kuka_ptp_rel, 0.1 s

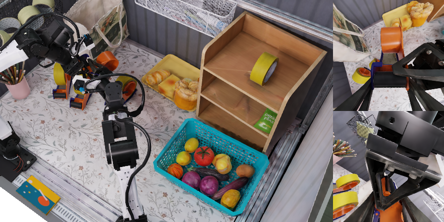R joints 45 121 73 65 -29 -49, 351 161 267, 25 93 28, 46 -37 81, 46. L joints -21 85 93 -64 -2 7, 345 180 269, 55 -16 -82, -42 -90 -11, 61. Camera -249 -593 1248, 49 33 -81, 55 -83 -1

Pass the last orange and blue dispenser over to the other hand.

R: GRIP(5.4)
L: PTP_REL {A1 0.07, A2 -0.04, A3 -0.03, A4 -0.02, A5 0.05, A6 0.06}
L: GRIP(19.3)
